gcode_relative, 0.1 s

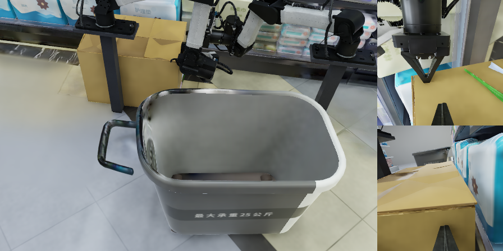R 254 143 250, -7 100 6, 99 7 -15, 0. L 159 123 247, 95 6 -30, -30 1 -95, 0. Camera -1044 0 1203, 64 6 -76, 14 -99 4

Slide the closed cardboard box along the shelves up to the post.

T1 G91 G1 X-0.4 Y3.6 Z0.3 A-0.2 B0.2 C0.0 S0.0
T2 G91 G1 X0.6 Y1.5 Z0.5 A-0.4 B0.0 C-0.1 S0.0
